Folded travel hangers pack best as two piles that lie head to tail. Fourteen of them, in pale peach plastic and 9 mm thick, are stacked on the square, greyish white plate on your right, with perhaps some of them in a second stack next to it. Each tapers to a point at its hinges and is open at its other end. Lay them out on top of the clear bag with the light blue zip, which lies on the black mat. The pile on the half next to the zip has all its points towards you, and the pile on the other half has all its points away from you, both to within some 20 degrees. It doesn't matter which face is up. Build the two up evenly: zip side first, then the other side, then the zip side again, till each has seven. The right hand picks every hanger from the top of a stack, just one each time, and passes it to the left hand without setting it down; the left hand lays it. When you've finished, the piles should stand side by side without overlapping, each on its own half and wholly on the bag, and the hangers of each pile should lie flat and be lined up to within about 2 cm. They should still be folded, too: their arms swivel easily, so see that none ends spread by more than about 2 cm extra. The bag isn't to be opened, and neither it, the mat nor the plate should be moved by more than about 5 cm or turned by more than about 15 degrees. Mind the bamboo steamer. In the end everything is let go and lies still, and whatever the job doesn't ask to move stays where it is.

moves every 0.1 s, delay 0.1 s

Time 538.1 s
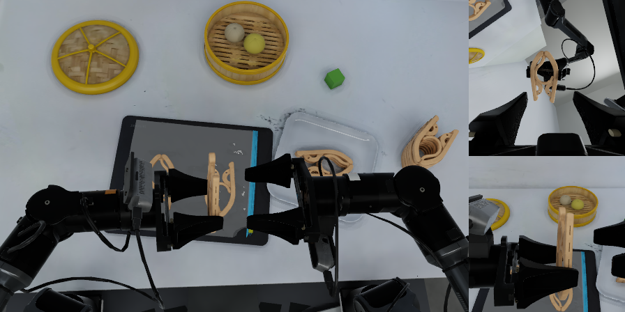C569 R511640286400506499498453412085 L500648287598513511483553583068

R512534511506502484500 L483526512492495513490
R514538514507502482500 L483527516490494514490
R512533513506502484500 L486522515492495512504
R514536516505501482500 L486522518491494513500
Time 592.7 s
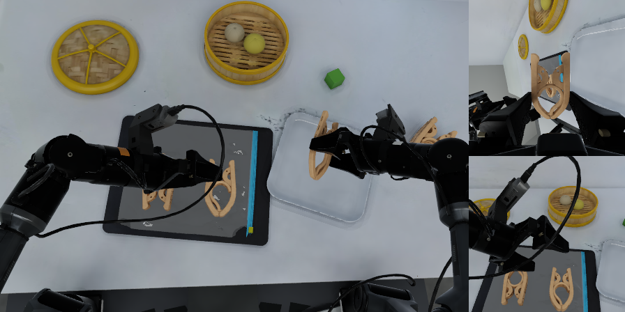C569 R548677319428564527563577487068 L494665302580559508440579512099

R460476482508491514500 L508472481503503484500
R469479487507493511500 L506478485502503487500
R471478486507494511500 L505478485503503487500
R470476484507494512500 L505477483503503486500
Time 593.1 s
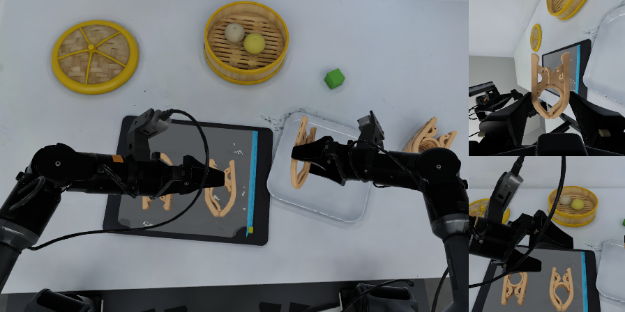C569 R537672313419554524554584495068 L496658298588547508452586515099

R465473480508492514500 L505473481503503483500
R473477484507494511500 L504478485503502487500
R475476483507494511500 L504479485503502487500
R474474479507493512500 L504479485503502486500
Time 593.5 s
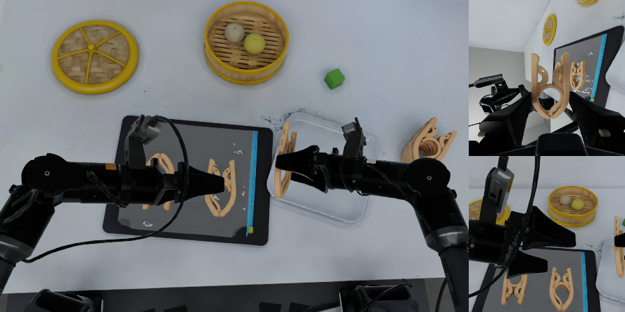C569 R528667307412543520544590503068 L497652294594534508465592518099

R470470475507492514500 L504476483503503484500
R477475481506493512500 L503480486503502488500
R480473480506494512500 L502481487503502489500
R481471476507493513500 L502482487502502489500
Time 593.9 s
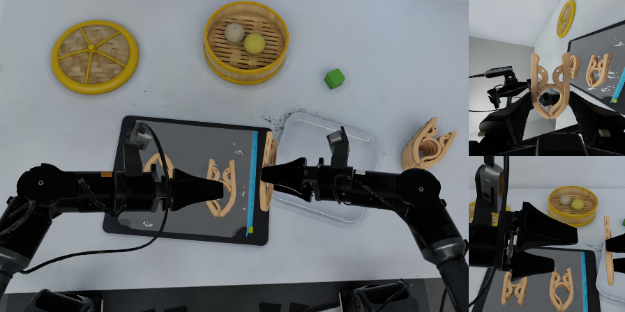C569 R520661300406532515533594510068 L499646291597522507477595521099

R478466470507491514500 L503480486503502487500
R483472477506493511500 L503484487502502490500
R486471476506493512500 L504485489502502491500
R488471475506493512500 L504487491502502492500
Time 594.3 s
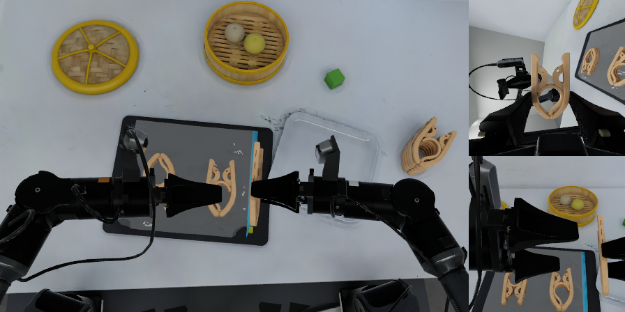C569 R514654292402520509522596516068 L499642288599512507487596523099

R489470474506493512500 L504488492502502493500
R491472477505493511500 L504489494502501494500
R494479484504496509500 L503492495501500495500
R496482487504496508500 L504494497501500497500
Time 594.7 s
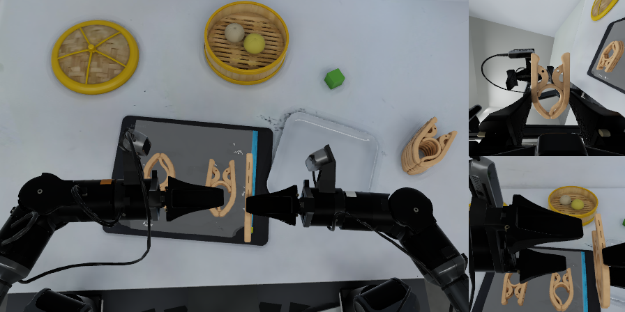C569 R511648285401510502511597520068 L501639287600506505493597524099

R497483488504497507500 L505496499
R497483488504497506500 L505497499
R497484488503497506500 L505497501
R498485489503497506500 L505496502
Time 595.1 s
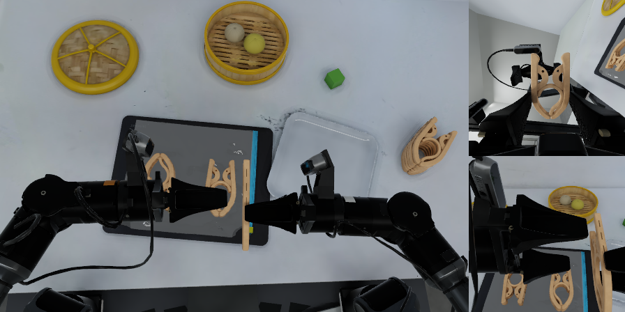C569 R510645282400506499506597522068 L502639286600505505494597525099

R498485490503497506500 L505496502
R498485490503498506500 L505496502
R499486491503498505500 L505495502500500498500
R500488494503499504500 L504495501
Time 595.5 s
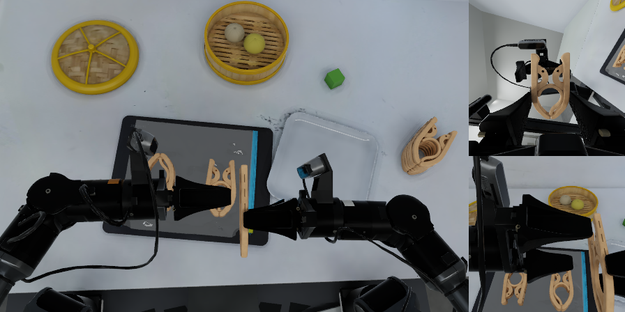C569 R509643279400503497502597523068 L503639287600505505494597524099

R500490496502499504500 L503495501
R500490497502499503500 L502495500
R501491497502499503500 L501495500
R501491497502499503500 L501495500
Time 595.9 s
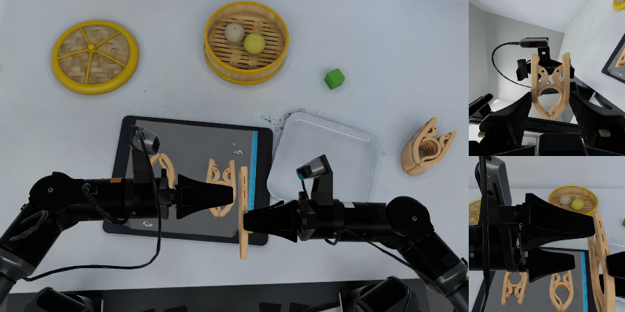C569 R509642279400502497501597524068 L504639287600505506494597524099

R501492497502499503500 L501495500
R500493497502499502500 L501496500
R500495497 L501498500
R500497497
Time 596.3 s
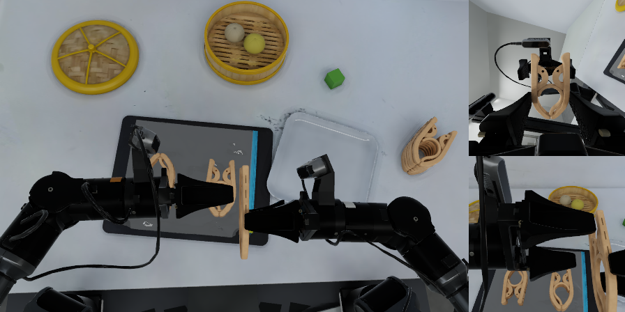C569 R509641279400500497499597525068 L504638287600504505495597524099

R500498498
hold
hold
hold
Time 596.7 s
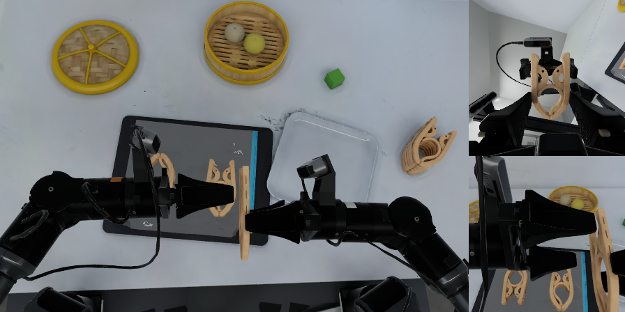C569 R509640278400499496498597525068 L504638287600504505495597524099

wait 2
L507500500500500500495
L515500500500500500495
L517500501
L515500502
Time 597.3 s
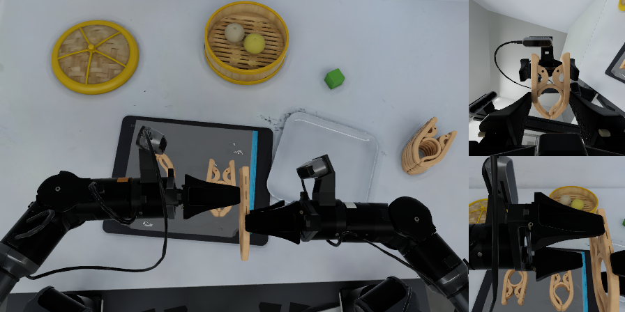C569 R509640278400499496498597526068 L507638287600504505495597524095

L510499502
L507499501
L504499501
L502499500
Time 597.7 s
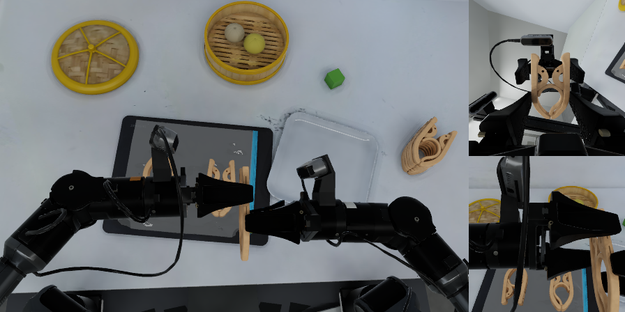C569 R509640278400499496498597526068 L511638288600504505495597524095

L501500500500499500463
L500500500500499500463
L500500500500500500477
L499499500501500500495
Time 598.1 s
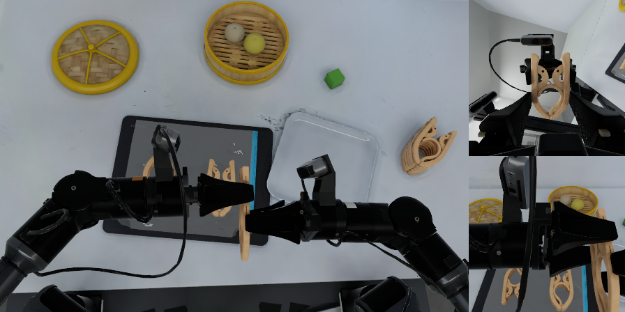C569 R509640278400499496498597526068 L511638288600504506495597524063

L499499499501500500495
L499500500500500500495
R500501500499500500518 L499500500500500500505
R500501500499500500518
R504501500500500500511 L496500499
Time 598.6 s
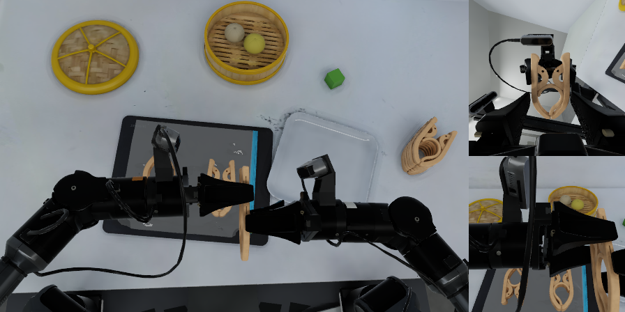C569 R509640278400499496498597525079 L511638288600504506495597524063

R509501501 L492500499
R519509507498505497500 L485503499499501502500
R528519512496509492500 L481506498498501503500
R522519511496508492500 L485507496498501503500
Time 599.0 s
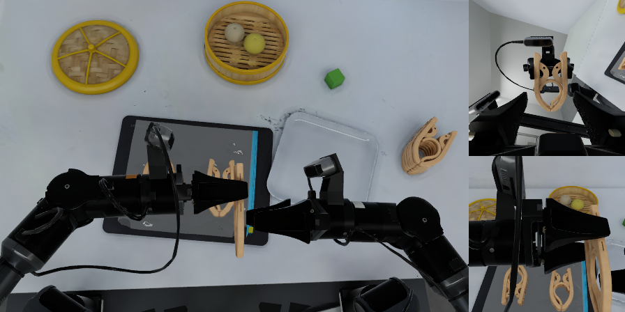C569 R513640279400499499499597525085 L508637289600504507494597525063

R517525516494508490500 L488513497497502505500
R514529522494509489500 L489517500496502506500
R514532527493511488500 L488519501495502507500
R516533529493510488500 L490522502494501508500
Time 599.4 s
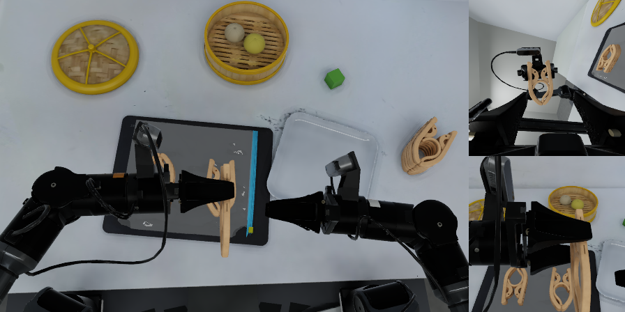C569 R519646285401510508511597521085 L504640289599508506490597524063

R518533532493510488500 L491524504493501510500
R519535535492510487500 L492527505492501511500
R513525524494507491500 L495521504494501508500
R516522524494507491500 L495519505494501509500
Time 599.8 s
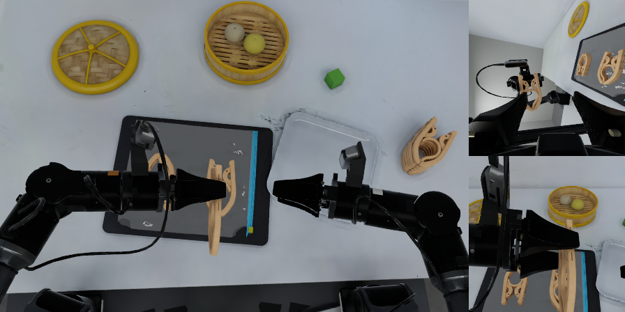C569 R524655294404523518525596513085 L501646291598518505481596519063

R520522528494508490500 L495519507494501511500
R525526533493510488500 L495522509493501513500
R519521524494507490500 L496517507495500510500
R522520524494507490500 L497518507495500510500
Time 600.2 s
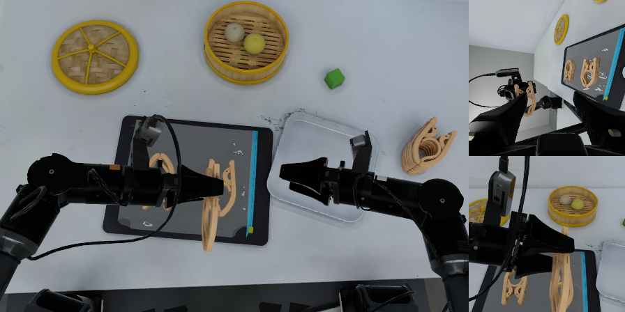C569 R529661302409534523536593505085 L499652293596529503471595514063

R526521527494508489500 L497519509494500512500
R531523530493509488500 L496522511494500515500
R524519522494507491500 L497518508495500512500
R527519521494507490500 L498518507495501512500
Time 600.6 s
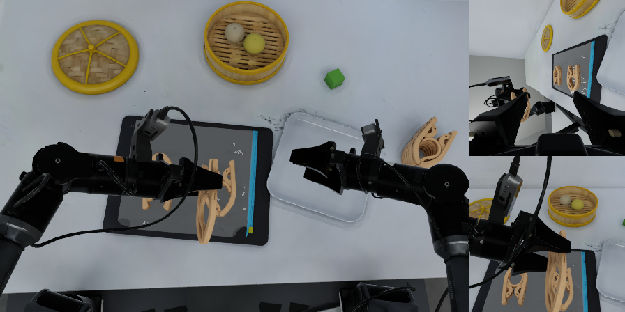C569 R536667310415545528546589497085 L498657296591541503459591510063

R531519523494508489500 L499519508495501513500
R536521526493509487500 L499522510494501515500
R529517520494507490500 L499518507495500512500
R531517519494507490500 L500518508496500512500
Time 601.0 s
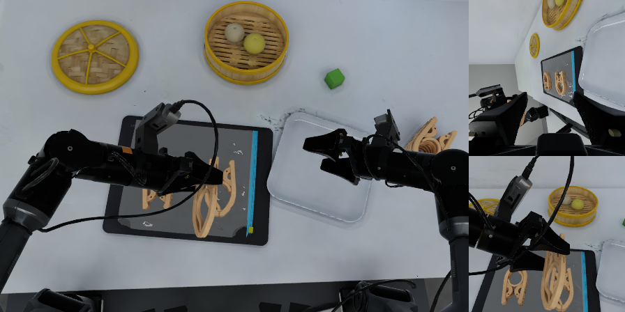C569 R545672316423556530555582488085 L497663300585553500447585507063

R535518520493507489500 L501519509496500514500
R540520522492508488500 L501521512496500516500
R532516516493507490500 L501518509497499513500
R533516514493507490500 L501519509498499513500
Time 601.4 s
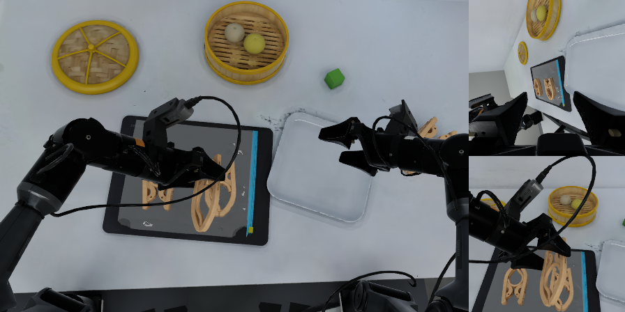C569 R555676322432566531563575479085 L497668303577564497436577504063

R537516515493507489500 L502520511498499514500
R543519517492508488500 L503522513498499516500
R533516513494506490500 L502518511498498512500
R534516511493506490500 L502519510499498512500
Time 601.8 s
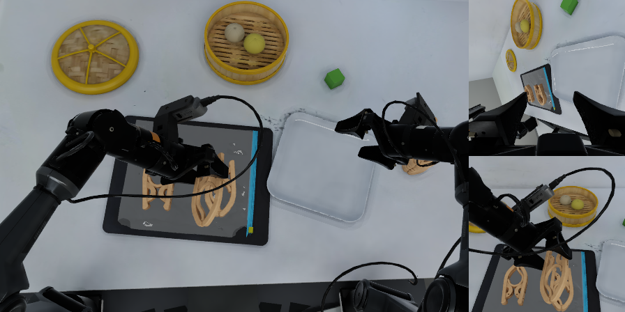C569 R565680327442575530570565470085 L498674306566575495425566503063

R538516512493506489500 L503521511500498514500
R545518514492508487500 L505524513500498516500
R536515510493506490500 L504519512500498512500
R536515508493506490500 L504519512500498512500
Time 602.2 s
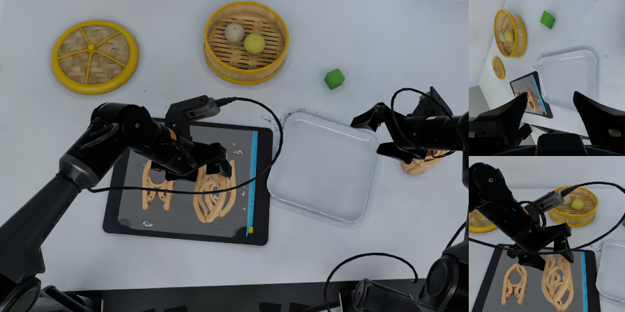C569 R576684331452584528575555462085 L499680308555584494416555502063

R540516508493506489500 L504521512501498514500
R546518508492507487500 L505525513501498516500
R536515505493506490500 L503520509501498513500
R537515503493506490500 L502521509501498513500
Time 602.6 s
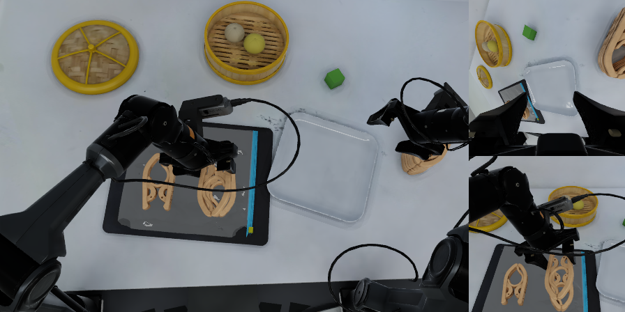C569 R587688334464590524578543455085 L501687312542591495409542502063

R541516504493506489500 L503522509501498514500
R546517504492507487500 L504526510502498516500
R538515502493506490500 L502521507501499513500
R538514501493506489500 L501521507502499513500
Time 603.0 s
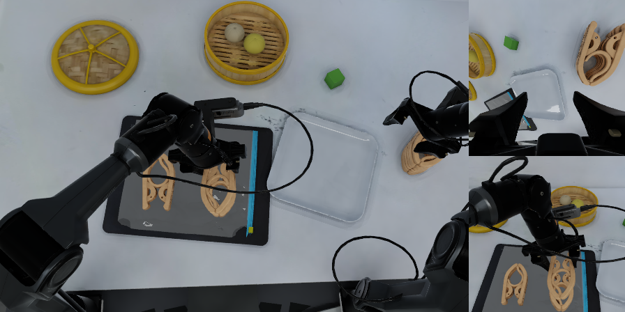C569 R598692335475595519580531448085 L502694315529596496404529502063

R541515500492506488500 L501523508502498514500
R544516500492507487500 L501525508503498516500
R535513499494506490500 L500519506502498512500
R531512498494505491500 L499517505502499510500
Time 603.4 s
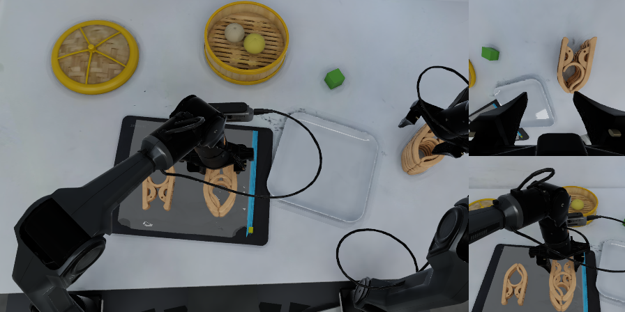C569 R609696336487598512580518442085 L503701317515599498401515502063

R528511499494505491500 L499515505502499509500
R527512500494504491500 L500515504502499509500
R524511499495504492500 L500513504502499508500
R521509499496504493500 L499510503502498507500
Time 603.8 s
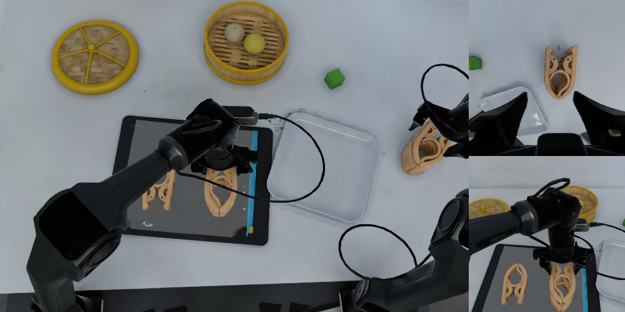C569 R616699336495600506579507439085 L503706319506600498400506502063

R517507499497503495500 L499507502501499505500
R513508500498502497500 L499507501501499504500
R509510500497501498500 L499508501
R507511500497501499500 L500510501
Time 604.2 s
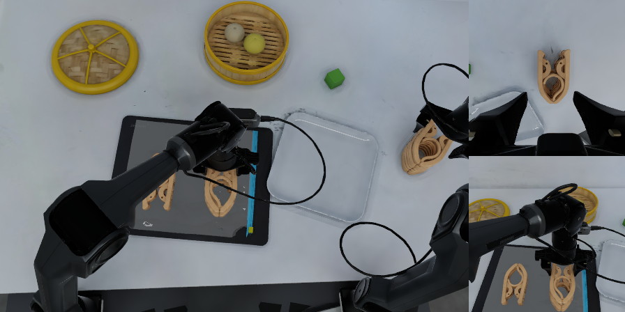C569 R619701335499600502578502437085 L503709319501600499400501502063

R507511500497501500500 L500511501500499502500
R506510500 L499510500
R506507500 L499508500
R506504500 L499505500
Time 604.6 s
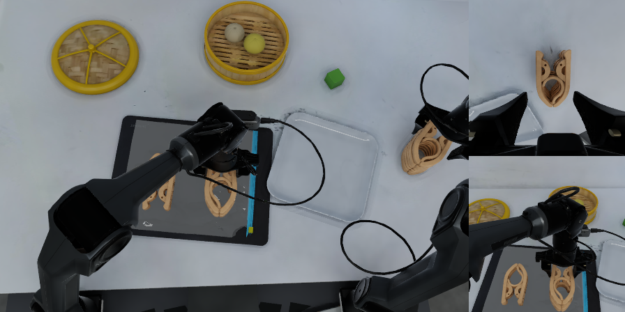C569 R619704336498600500577501437085 L503711319500600498400500502063

R505504500 L499504500
R505503500 L499504500
R506503500 L499504500
R505503499 L499503500
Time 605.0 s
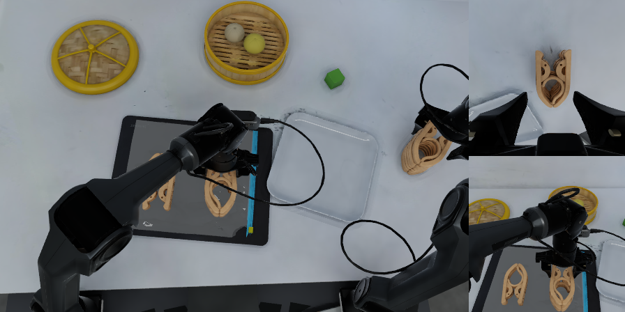C569 R619704336498600500577501437085 L503711319500600498400500502063

R504502500
R502501500
hold
hold
